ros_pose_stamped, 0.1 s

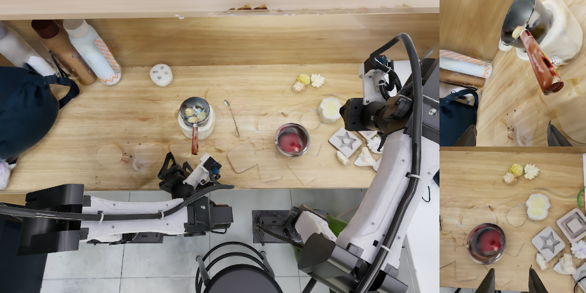R 256 -338 261, 55 3 -83, 4 -100 -1, 29. L 170 82 140, 91 22 -36, -19 -55 -81, 60. Camera -22 -38 796, 34 1 -94, 0 -100 -1
right_pose: {position: {x: 0.2561, y: -0.3380, z: 0.2612}, orientation: {x: -0.957, y: -0.017, z: -0.290, w: 0.012}}
right_gripper: {position: 0.0289}
left_pose: {position: {x: 0.1699, y: 0.0820, z: 0.1402}, orientation: {x: -0.756, y: 0.329, z: -0.451, w: 0.343}}
left_gripper: {position: 0.0596}

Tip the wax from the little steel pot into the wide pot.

right_pose: {position: {x: 0.2574, y: -0.3388, z: 0.2747}, orientation: {x: -0.952, y: -0.031, z: -0.304, w: 0.009}}
right_gripper: {position: 0.0296}
left_pose: {position: {x: 0.1737, y: 0.0632, z: 0.1377}, orientation: {x: -0.739, y: 0.323, z: -0.478, w: 0.347}}
left_gripper: {position: 0.0548}
